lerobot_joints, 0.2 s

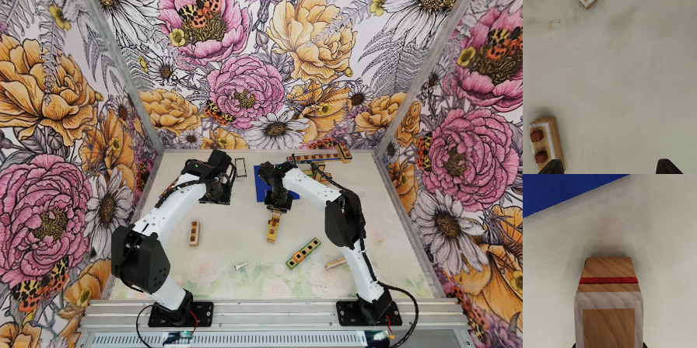R joints 38 133 117 -74 -1 53, 355 -21 51, -1 1 -100, -25 -97 -1, 31. L joints -21 92 84 -64 -8 -16, 337 201 171, 33 2 -95, -6 -100 -4, 55. Camera -124 54 866, 64 -1 -77, -1 -100 1
{"right_j1.pos": 38.4, "right_j2.pos": 133.1, "right_j3.pos": 117.5, "right_j4.pos": -74.0, "right_j5.pos": -1.0, "right_j6.pos": 52.8, "right_grip.pos": 34, "left_j1.pos": -20.9, "left_j2.pos": 92.1, "left_j3.pos": 83.6, "left_j4.pos": -64.2, "left_j5.pos": -8.2, "left_j6.pos": -15.9, "left_grip.pos": 60}

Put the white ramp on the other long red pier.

{"right_j1.pos": 38.1, "right_j2.pos": 140.1, "right_j3.pos": 122.8, "right_j4.pos": -79.7, "right_j5.pos": -2.2, "right_j6.pos": 52.4, "right_grip.pos": 0, "left_j1.pos": -20.9, "left_j2.pos": 92.1, "left_j3.pos": 83.6, "left_j4.pos": -64.2, "left_j5.pos": -8.2, "left_j6.pos": -15.9, "left_grip.pos": 60}
